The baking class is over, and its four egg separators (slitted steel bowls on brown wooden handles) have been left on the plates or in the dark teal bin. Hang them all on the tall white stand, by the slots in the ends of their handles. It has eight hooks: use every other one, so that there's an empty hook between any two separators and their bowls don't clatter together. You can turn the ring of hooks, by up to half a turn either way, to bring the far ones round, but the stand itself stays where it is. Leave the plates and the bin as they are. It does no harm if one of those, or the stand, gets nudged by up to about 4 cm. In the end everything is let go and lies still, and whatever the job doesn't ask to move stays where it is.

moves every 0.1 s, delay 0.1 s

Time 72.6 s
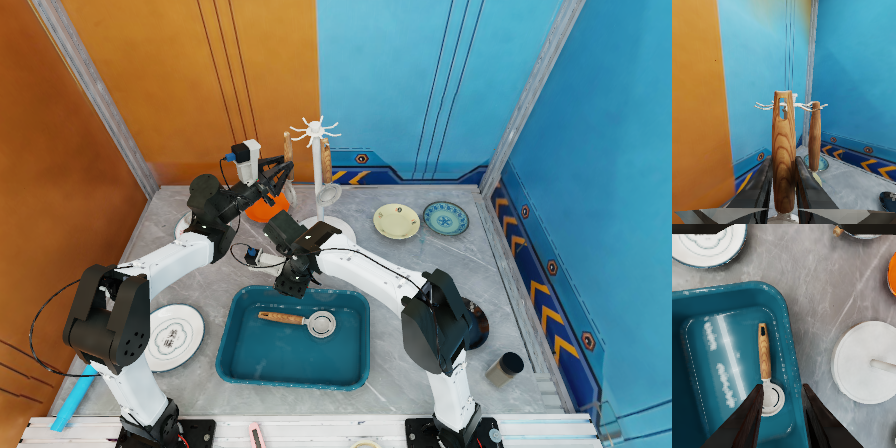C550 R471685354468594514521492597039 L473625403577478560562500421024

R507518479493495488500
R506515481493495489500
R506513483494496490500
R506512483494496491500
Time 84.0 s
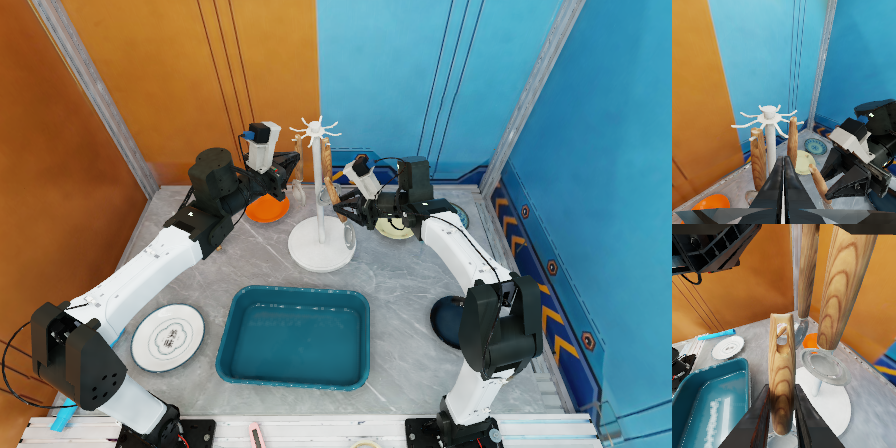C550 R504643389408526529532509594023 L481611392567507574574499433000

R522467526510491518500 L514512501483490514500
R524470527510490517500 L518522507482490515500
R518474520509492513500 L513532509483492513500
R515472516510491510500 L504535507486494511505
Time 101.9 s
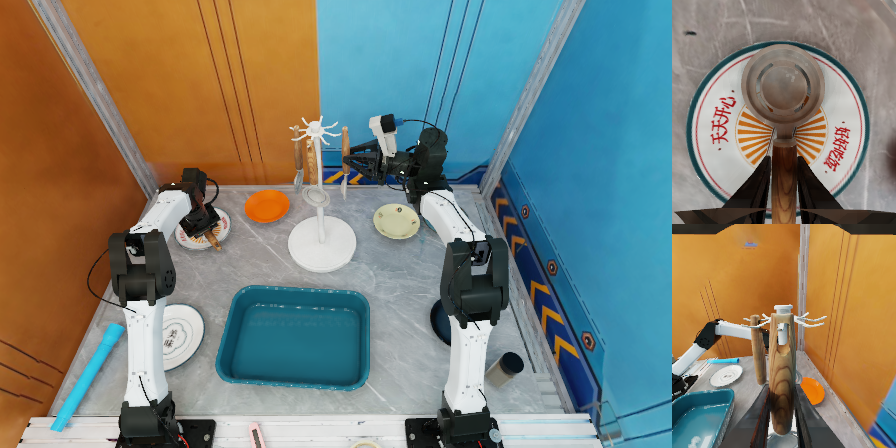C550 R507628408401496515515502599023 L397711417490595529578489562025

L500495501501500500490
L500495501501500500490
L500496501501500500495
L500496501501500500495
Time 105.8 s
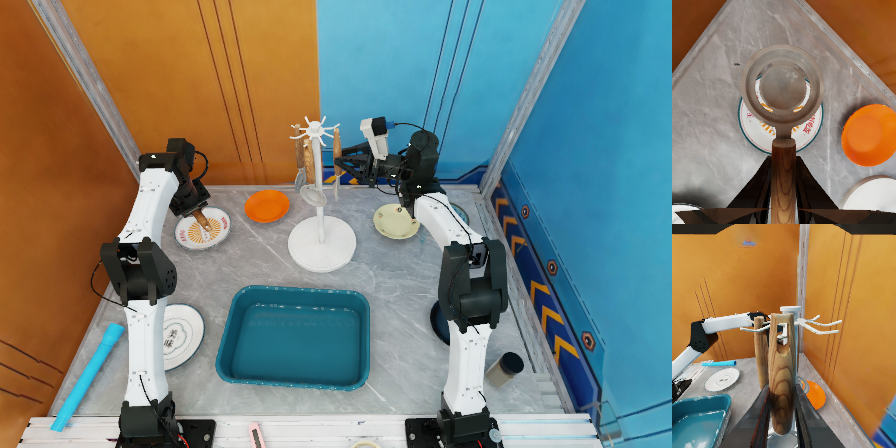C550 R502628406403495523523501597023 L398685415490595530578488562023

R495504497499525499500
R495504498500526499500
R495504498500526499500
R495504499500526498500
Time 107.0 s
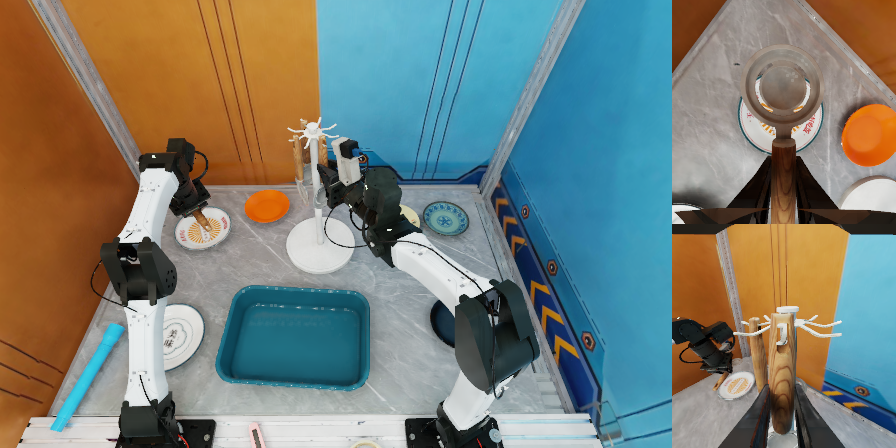C550 R494628400444498583583500556023 L398685415490595530578488562023

R501506501500528498500
R501505501500528498500
R502504503500528498500
R501503506500528498500
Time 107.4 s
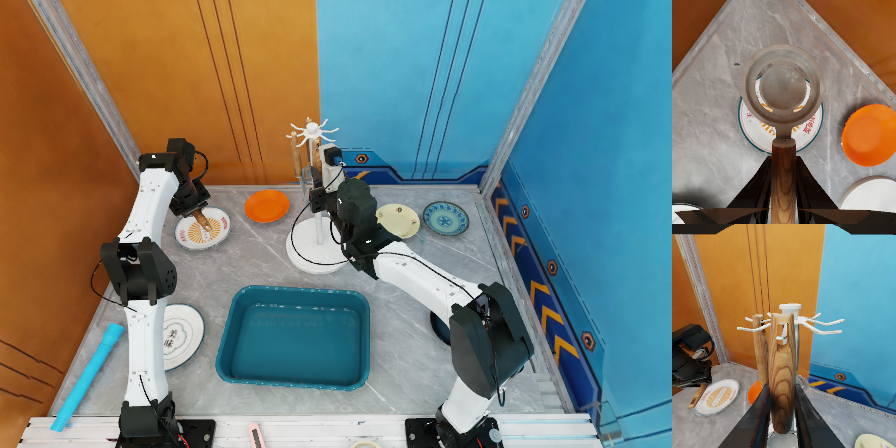C550 R492628397465499594594499535023 L398685415490595530578488562023

R500503508501528498500
R499504508501529498500
R500504508500528499500
R500504508500528499500
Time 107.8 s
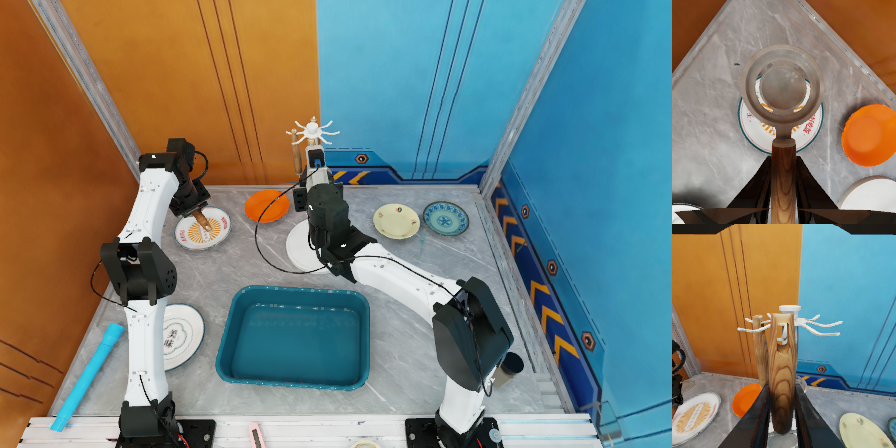C550 R489628398489498599599497510023 L398685415490595530578489562023

R503505506500521499500
R502506506500521499500
R500507505499521498500
R499506506500518499500
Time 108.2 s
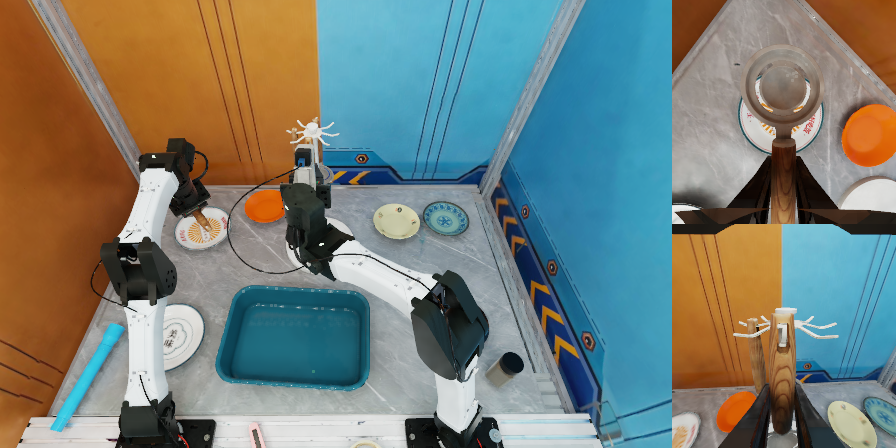C550 R488627399509498600600497491023 L397685415490595530578489562023

R501506504499513498500
R504507503499507498500
R503506504499505499500
R501506504500503499500
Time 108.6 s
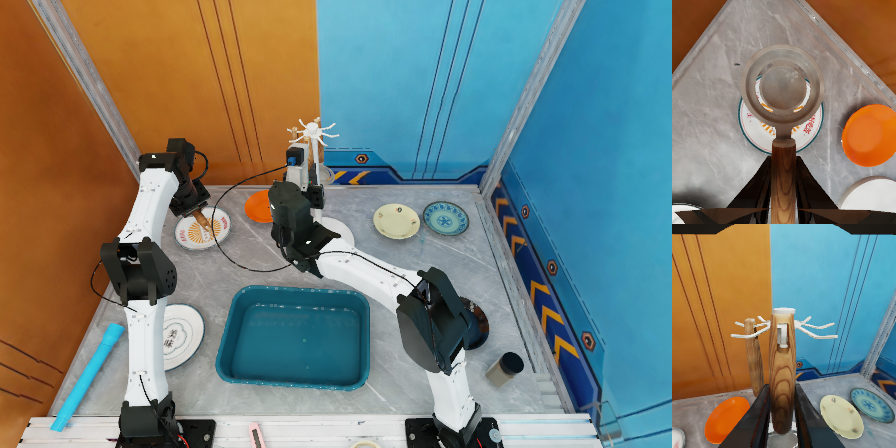C550 R488627399518498598598496482023 L397685415490595530578489562023

R500506504
R499506504
R498505503
R498503502
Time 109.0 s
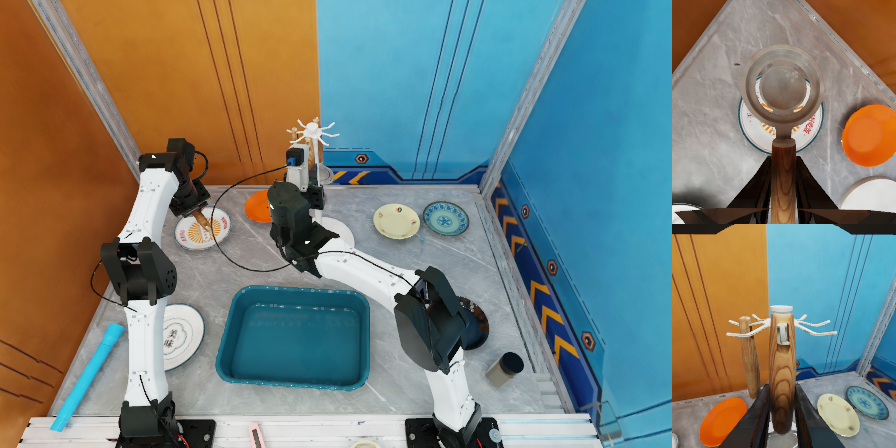C550 R488628399520498598598495480023 L397685415490595530578489562023

R498501501
hold
hold
hold
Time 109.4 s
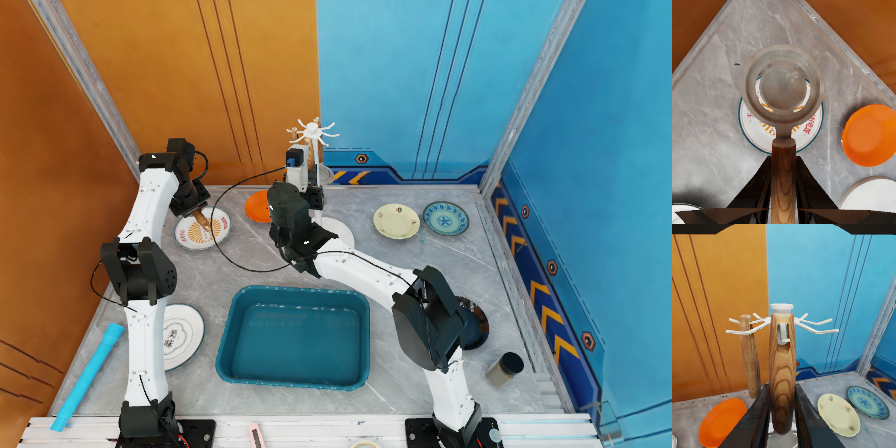C550 R488628399520497598598496480023 L397685415490595530578489562023

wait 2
R500504500 L513498492498500494500
R501508499 L527497484497500488500
R501510499 L532495481497500486500
R501510499499500499517 L541486478498500482500
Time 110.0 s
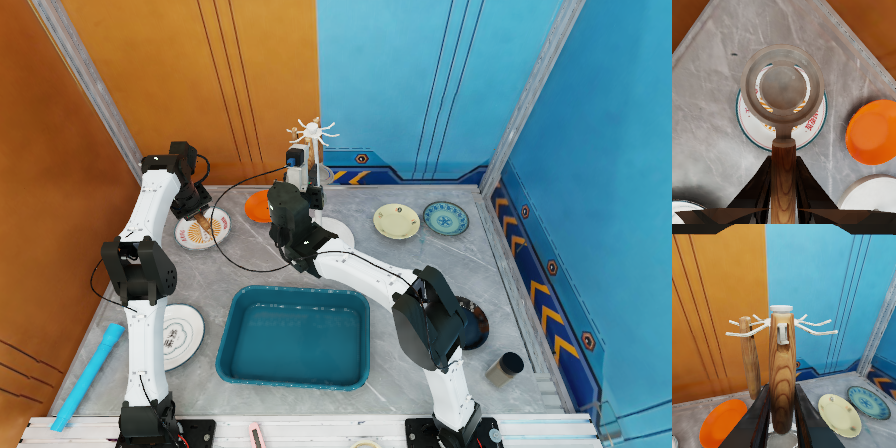C550 R488628399520497598598497479023 L401691411495597523577489563023

R501509499499500499517 L544473481502500480500
R501507499499500499511 L541469483503499480500
R501508499 L543471482502499479500
R500509498498500498500 L545475481501499478500
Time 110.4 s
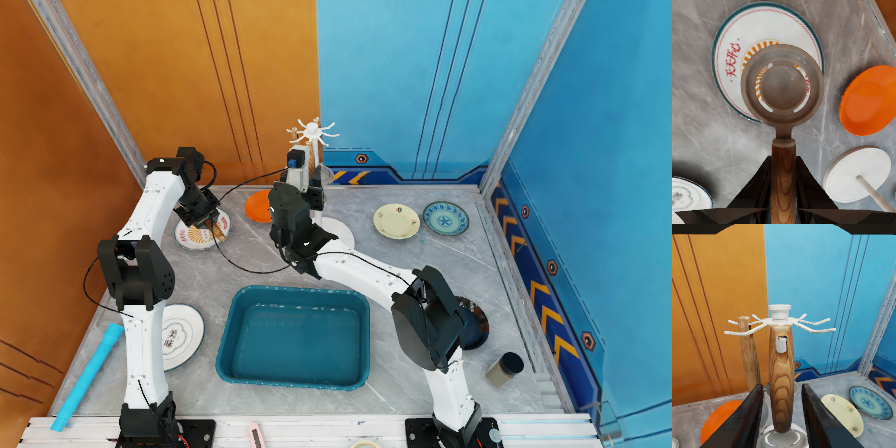C550 R488628399520496598598498479039 L412688405510597521574479564023

R500510498498500498500 L543480480500499480500
R499508490498500498500 L545478479499499479500
R499506482 L546475479500499478500
R499504478 L543475481500499479500
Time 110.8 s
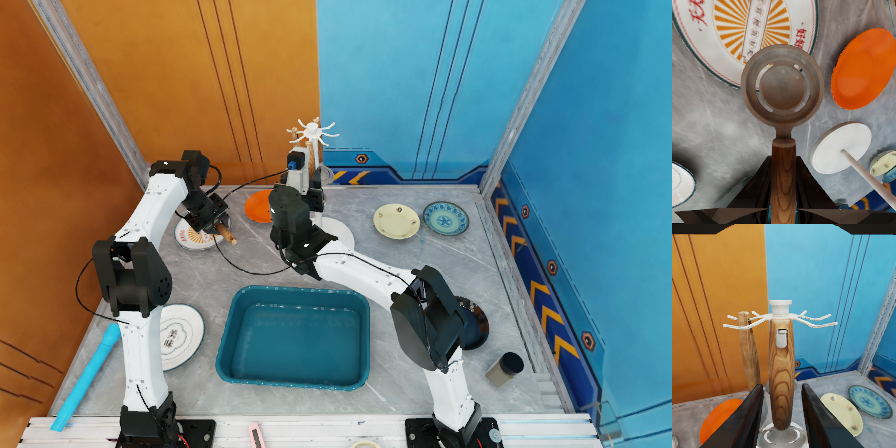C550 R487632398520497598598496480039 L423688398524596516569471566023

R499498468500498499512 L544474479499499478500
R503490461502497500512 L545473479499499477500
R506484460503497501507 L542475479498499478500
R508484469505492501500 L544474477498500477500
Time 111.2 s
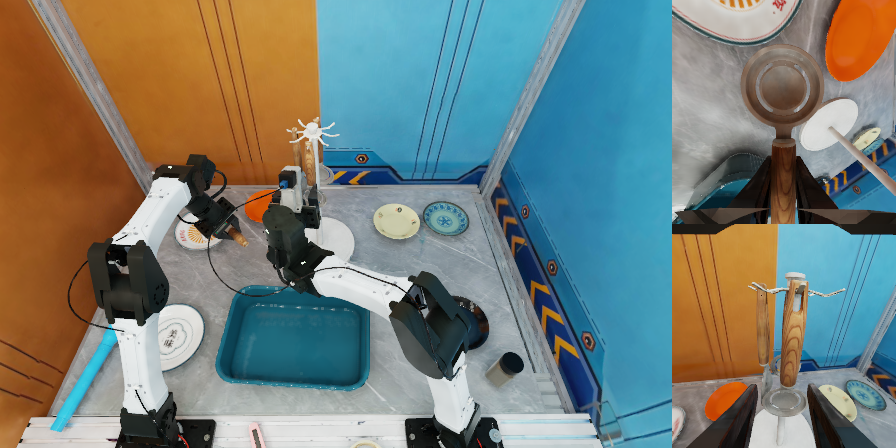C550 R484636389515499599598491485051 L433686391539591513563463569023

R510490479506488499500 L546473476498500476500
R510496487505487498500 L542473477498500478500
R507497490506483497500 L543471476497500477500
R506495492506481497500 L544470476497500476500
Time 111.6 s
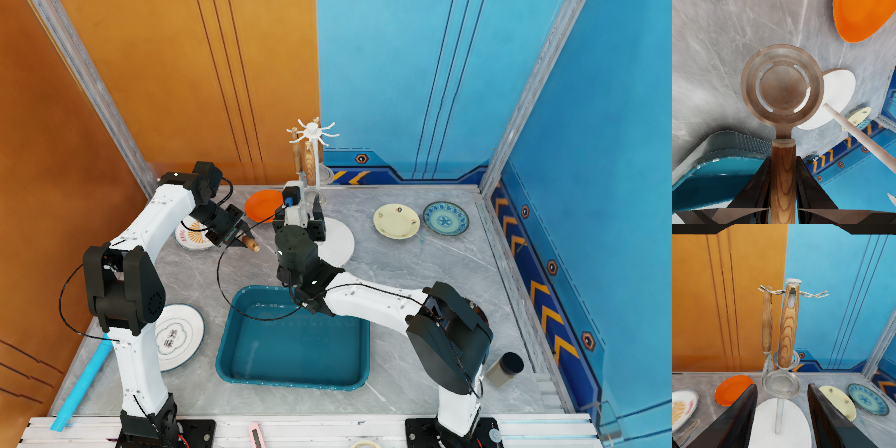C550 R485638383503496600599488496051 L444684384553584509556457571023

R507494491506482497500 L540472477496500477500
R505492489507481498500 L541470475495500476500
R503494486508479497500 L542468474495501475500
R503495486508481498500 L538469476496501477500
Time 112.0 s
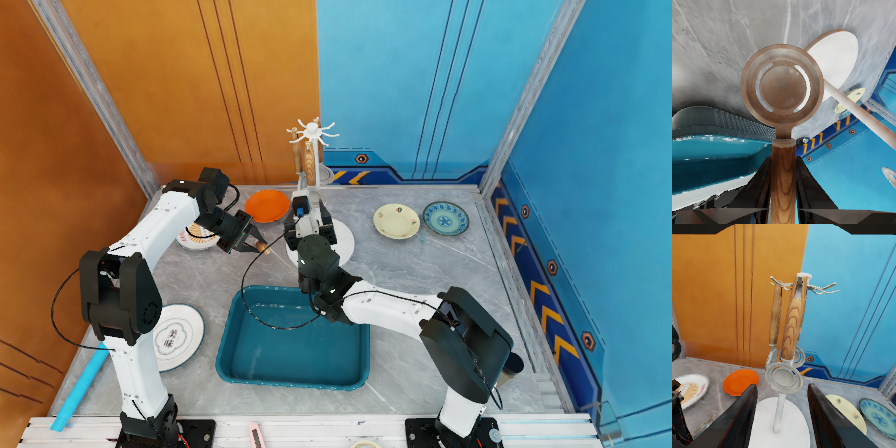C550 R488642381486494599597482513051 L454682377566575504548453574023

R503496484508480497500 L539467474495502476500
R502495481509479497500 L540465472495503474500
R503494481508481498500 L534468475495503477500
R503494478509480498500 L535466472494504476500
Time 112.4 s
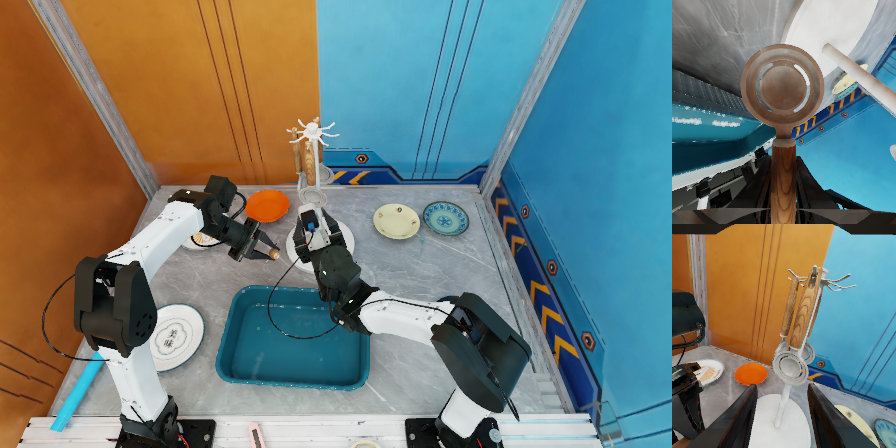C550 R489646377468492594592475530051 L464679369577564499541451577023

R503495474509479498500 L536463471494504474500
R504496476509482498500 L532465473494504476500
R504498472509480497500 L523468482496504481500
R504499467510477497500 L514471492499503486500
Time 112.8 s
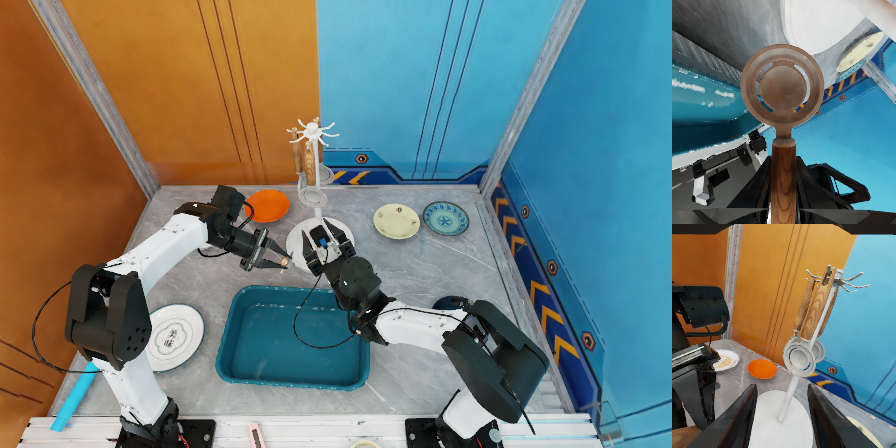C550 R490650372451490587584469544051 L473676362585552494535450579023

R507505460511474496500 L507476496500502489500
R507506456512473495500 L506479495500502491500
R505504456512474496500 L505480495500502491500
R504501458511476497500 L505480494500502492500
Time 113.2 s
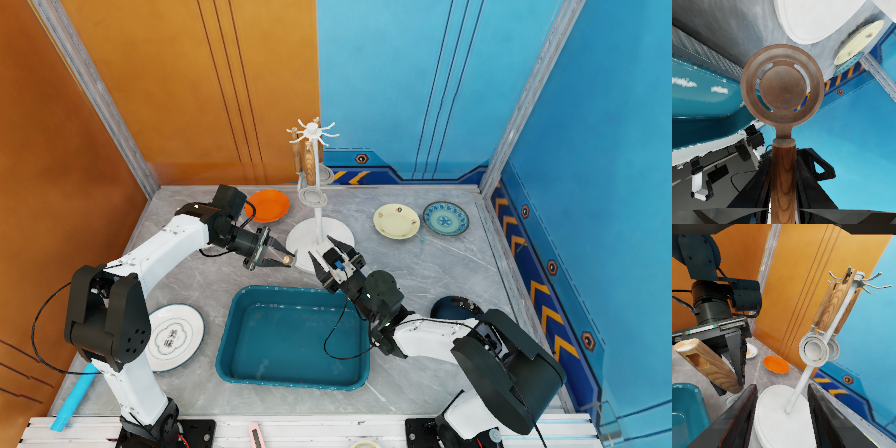C550 R493658362432491573570461560051 L474675363587549494534449579023

R503497463511479498500 L504482494500502492500
R502494471509484499500 L503486495500502494500
R501495476508487499500 L502492497500501496500
R501497479507489499500 L501498499
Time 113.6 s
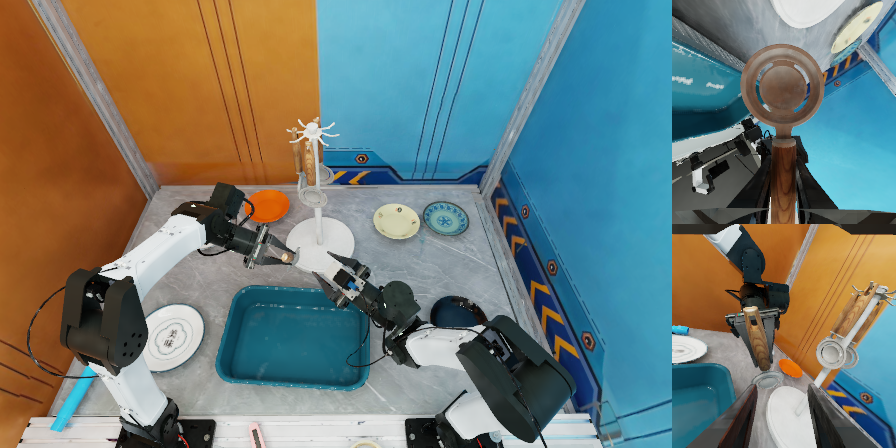C550 R494659354420489559557455569051 L475670361590543493532447578023

R503499481506490499500
R504500484505492499500 L499502500
R503500486504493499500 L499502500
R503501486503493499500 L499502500
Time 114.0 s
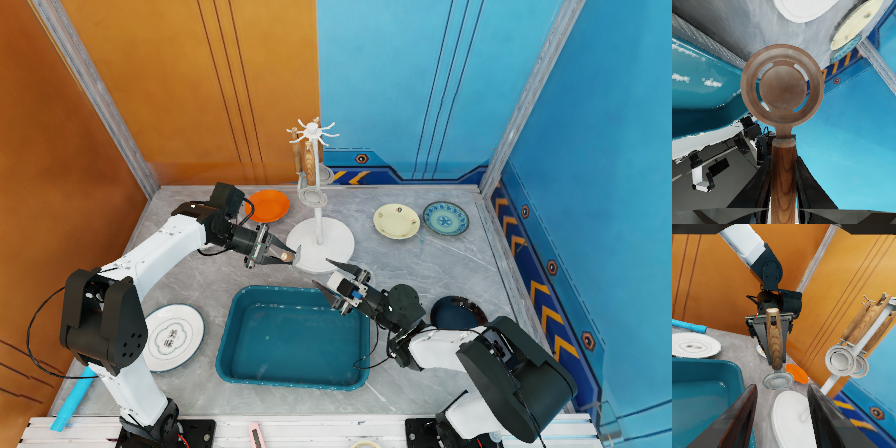C550 R494660350415488551550451572051 L475670361590543493531447579023

R504501487503494499500
R504502489503495499500
R504500491502497500500
R504499494
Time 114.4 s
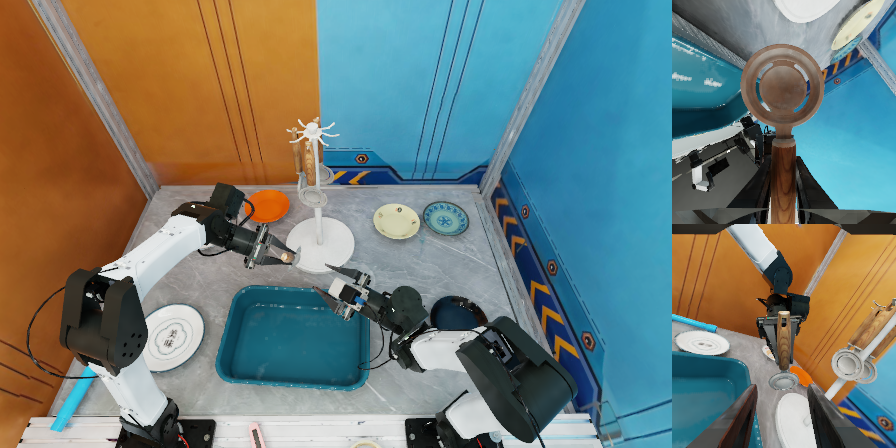C550 R493661347412489546545449573051 L475670361590543493531447579023

R504499496
R504499497
R504500498
R504500498
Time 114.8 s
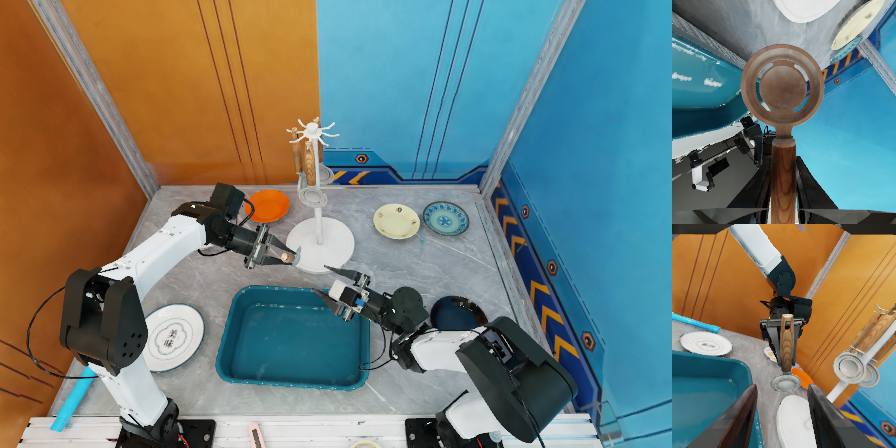C550 R493661346412488545544449574051 L475670361590543493531447579023

R504499498
R503498499
R502497499
hold
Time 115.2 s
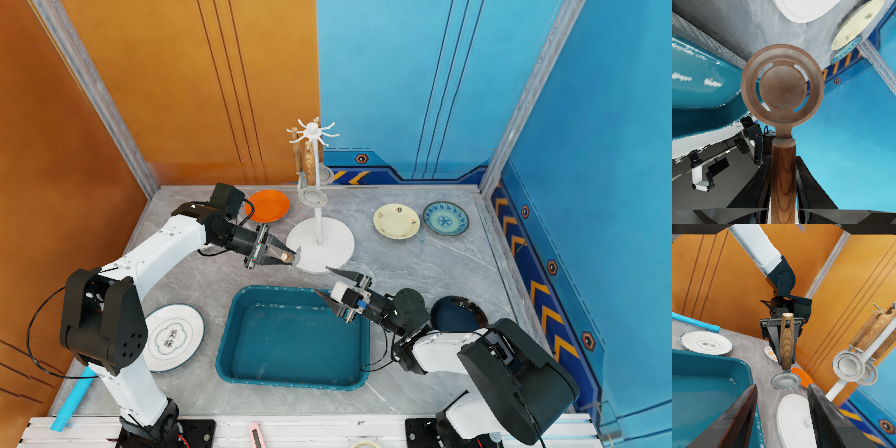C550 R494661346412488545545449573051 L475670361590543493531447579023

hold
hold
hold
R488496508500497500500
R476490516500495499500
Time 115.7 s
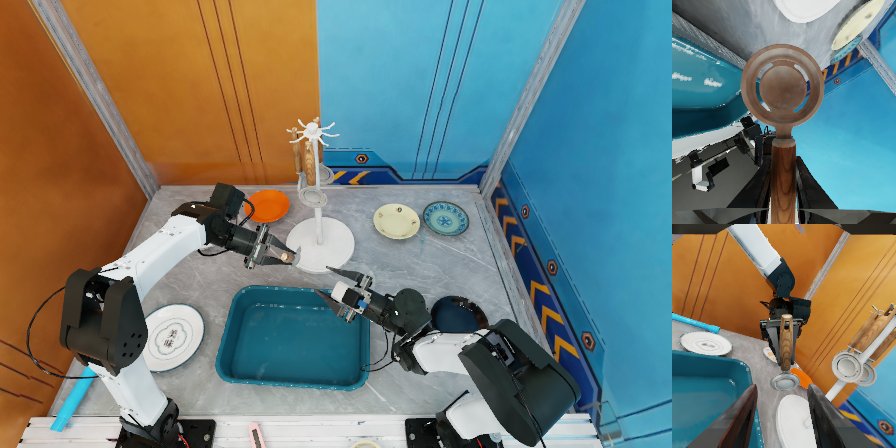C550 R494660345412488545545449573051 L475670361590543493531447579023

R476490516500495499500
R471493517499495498500
R471501514497494497500
R473505512496495497500
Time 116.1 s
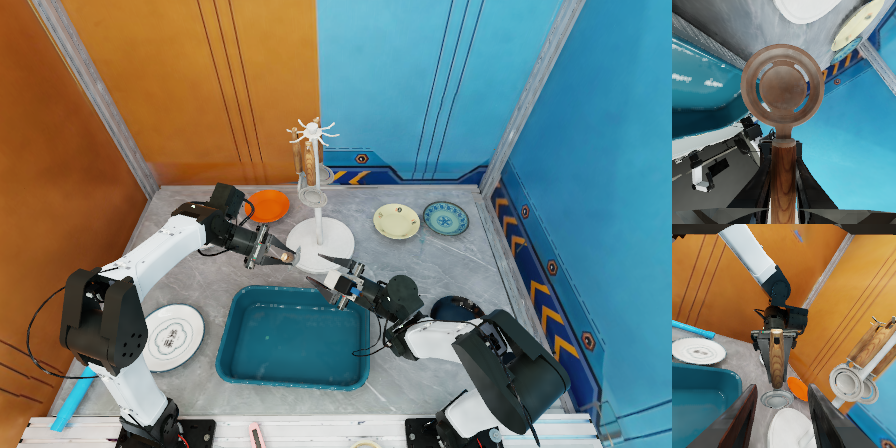C550 R489655350411485542543447573051 L475670361590543493531447579023

R474506511496496497500
R476506509496498497500
R477506509497498497500
R480506509497499498500
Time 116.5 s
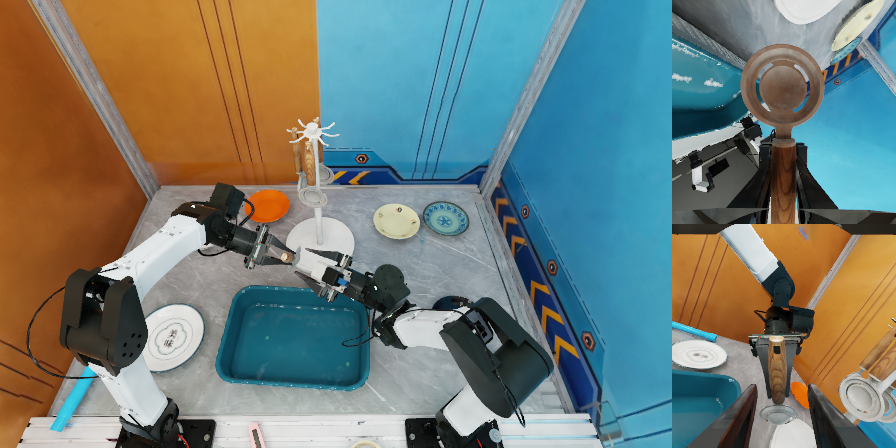C550 R482654353409486538540447575051 L475670361590543493531447579023

R483508510497500498500
R484508510497501498500
R486506509498501498500
R487505509498501498495
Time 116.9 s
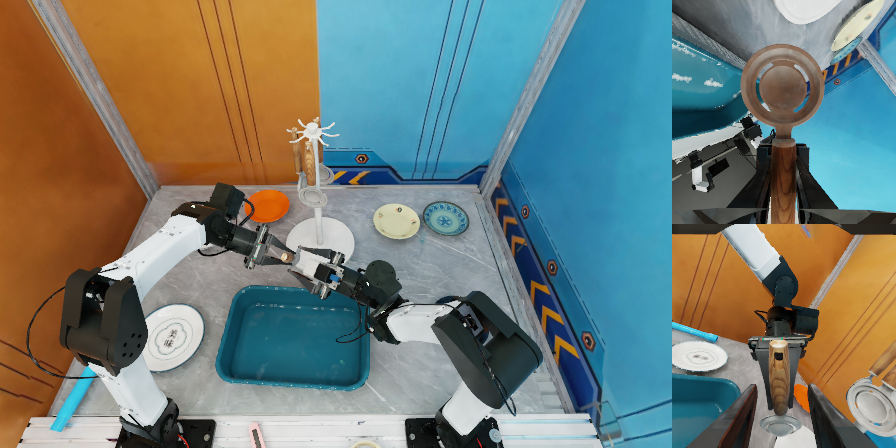C550 R479655355408487538539448576051 L475670361590543493531447579023

R486506509498501498495
R485507510498501498490
R486508508498501498493
R489507507498501498500
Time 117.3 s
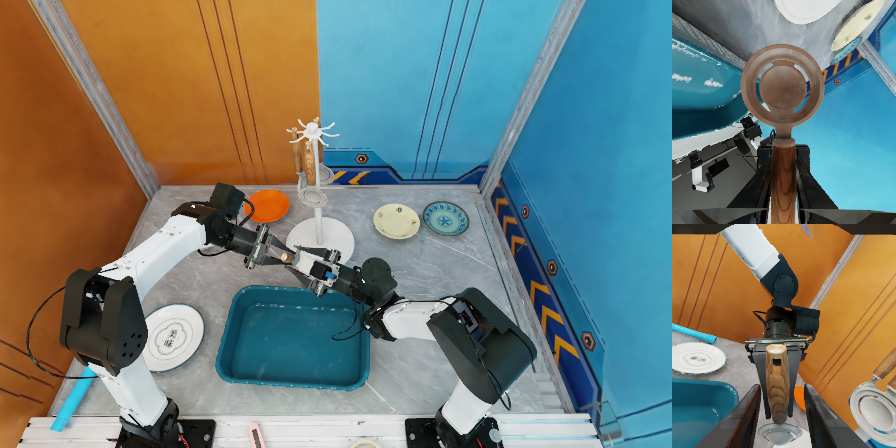C550 R477655356408487537539448576040 L475670361590543493531447579023

R492506505498501498500
R492505505
R492505505
R492505505
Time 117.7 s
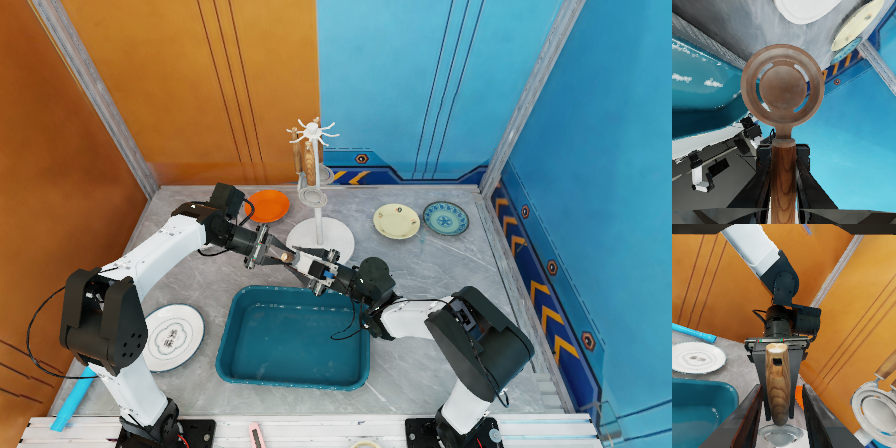C550 R477655357408487538539448576040 L475670361590543493531447579023

R494505504
R497505503
R499503502
hold
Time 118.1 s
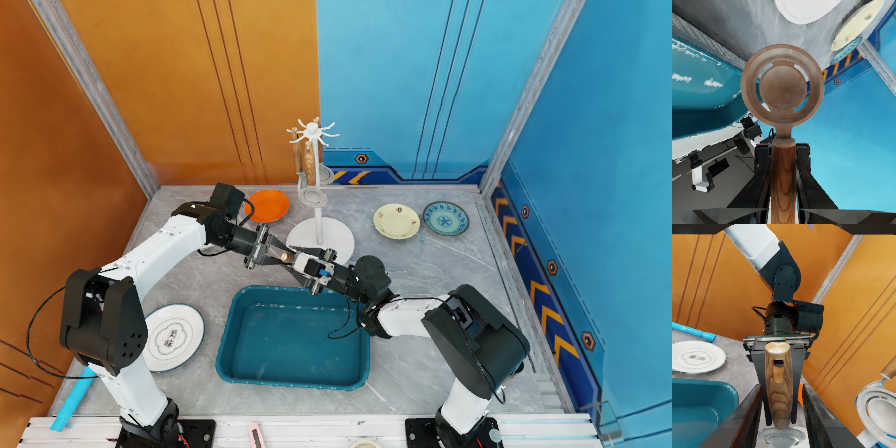C550 R475657358408489539538449577040 L475670361590543493531447579023

hold
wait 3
R500499499501500500495
R500500499501500500495
R500499499500500500490
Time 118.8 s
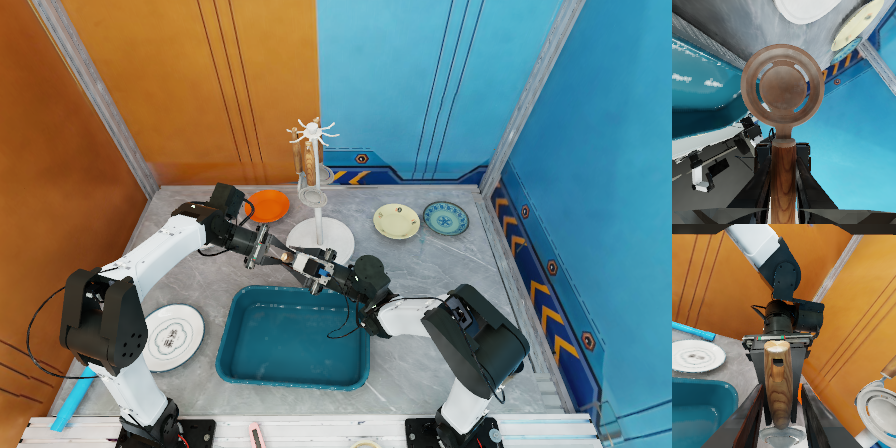C550 R475657358408489539538448577036 L475670361590543493531447579023

R500499500500500500490
R500499500500500500490
R500500500500500500490
R501499500500500501490
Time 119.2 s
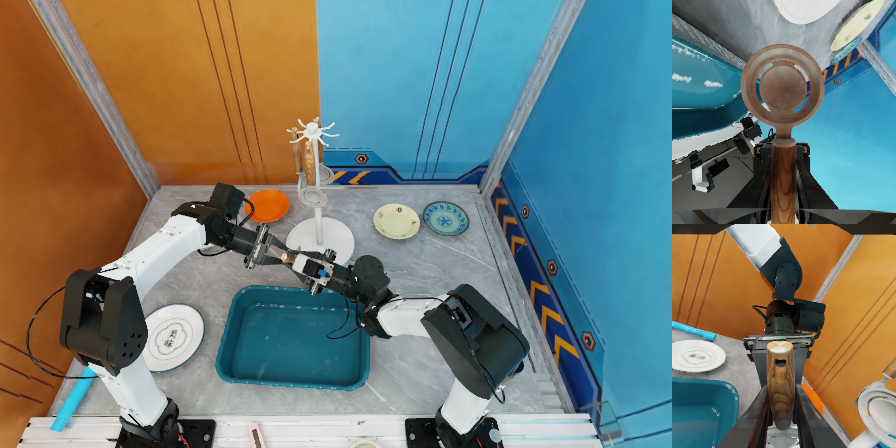C550 R475657357408490538538448577024 L475670361590543493531447578023

R501499500500501501490
R501499500500501501495
R501499501500501501495
R501499500500501501495
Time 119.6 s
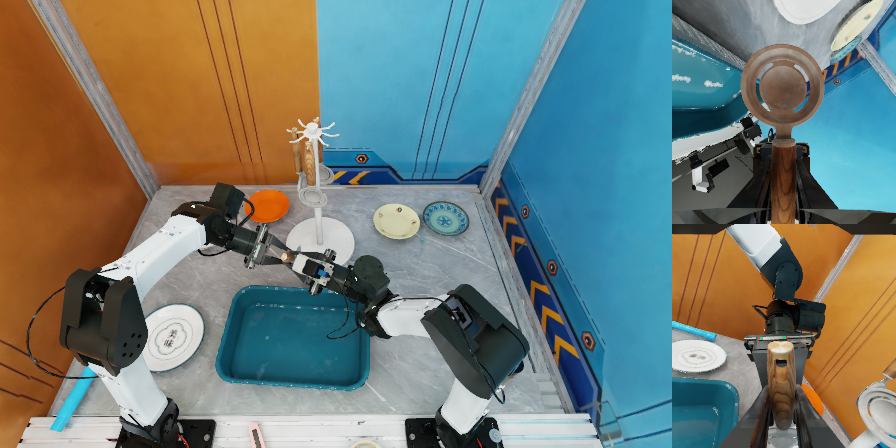C550 R475657357408490538538448577023 L475670361590543493531447578023

R501499500500500501505
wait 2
L500500500499500500517
L500500500499500500517
L500500500500500500512
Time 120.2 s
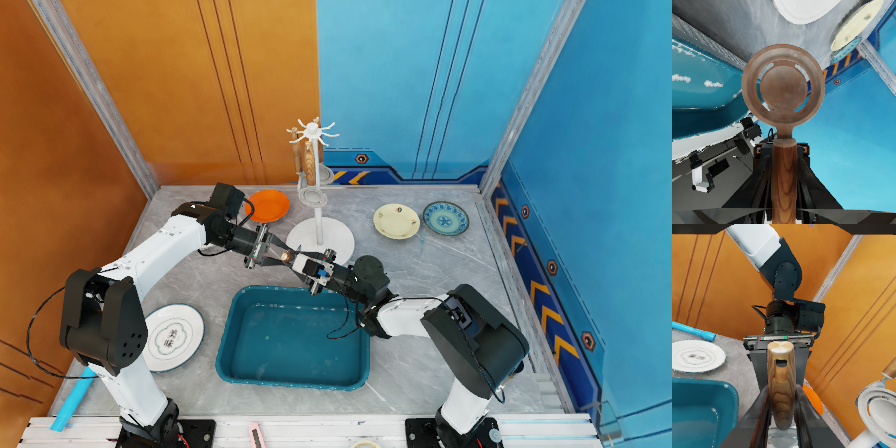C550 R475657358409489539539449576023 L475670361590543493531447579039

hold
hold
hold
R499502499 L493496501
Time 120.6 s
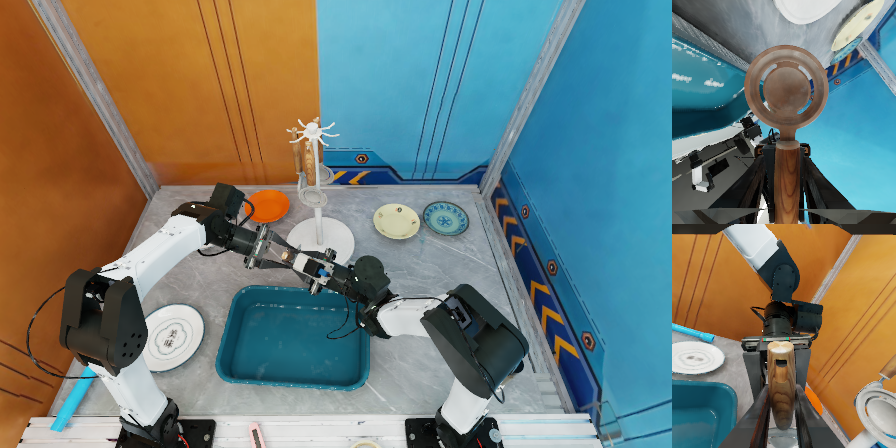C550 R475656358409488539539449576023 L475670361590543493532447579039

R499502499 L486492502
R500502499 L474485503
R500501499 L465478505
R513498504497499498500 L471482503500501499530
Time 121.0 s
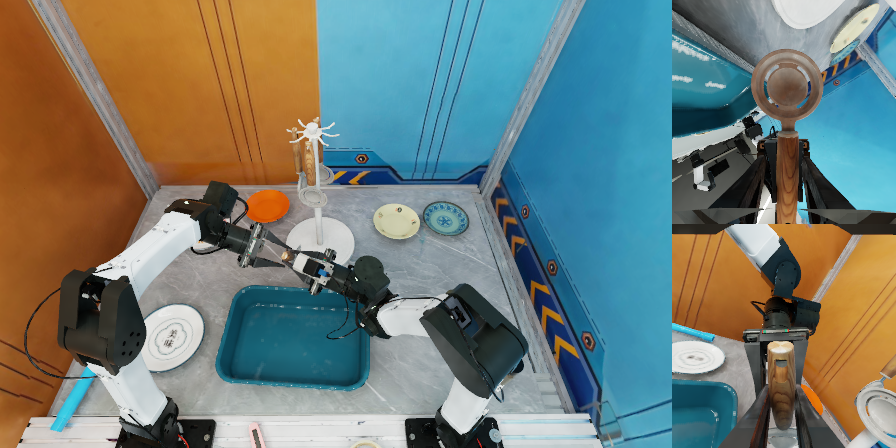C550 R475656358409488539539449577023 L468666363590544495531445578039

R526496511494499498500 L481491498497502499530
R533494514492500497500 L491501495495503499516
R536487519490500497500 L497505497494503499500
R531485519488498497500 L500506500495502499500
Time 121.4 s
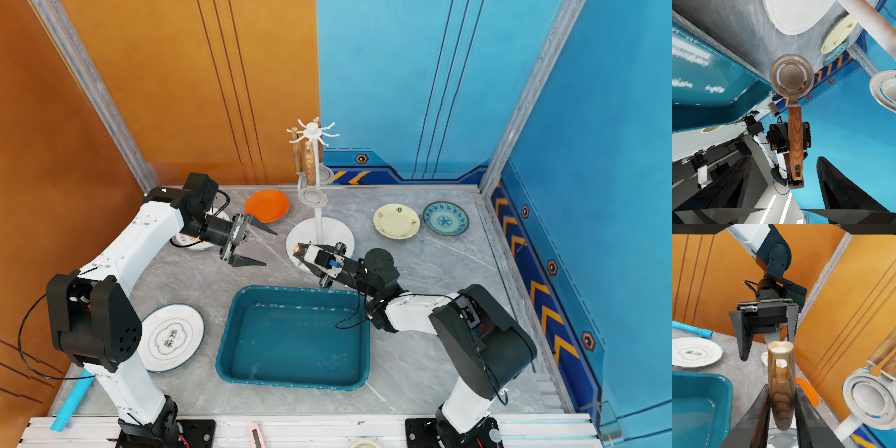C550 R484655363409492542540452578023 L463662361589545495532445577069

R527485521487497496500 L500505503496501498500
R526480525486497497500 L500504503496500498500
R526478524485496497500 L500504504497500498500
R525478522485496497500 L500504504497500499500
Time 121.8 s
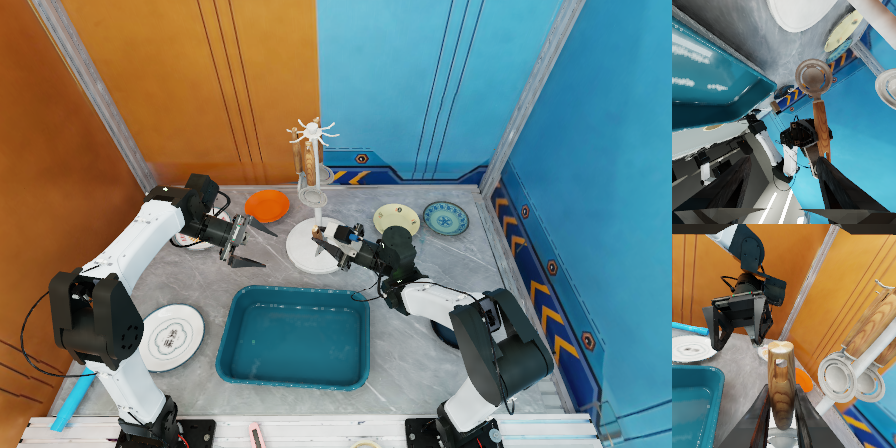C550 R493651373409499542539460583023 L463663362590544493533445577069

R524476521484495497500 L500502503
R523476520483494497500
R523478519483494497500
R522482521482494498500
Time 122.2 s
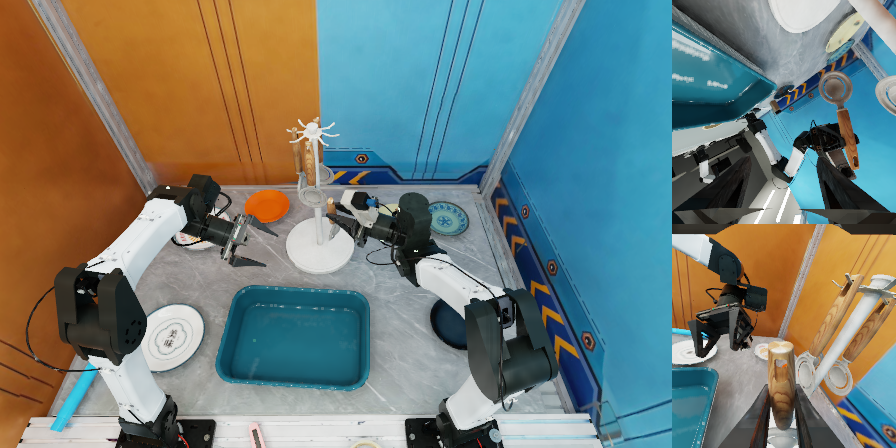C550 R501640382408503540537467587023 L463664362590543492532447578069

R521489522479493498500
R519492522478493498500
R519489523479493499500
R518486523480493500500
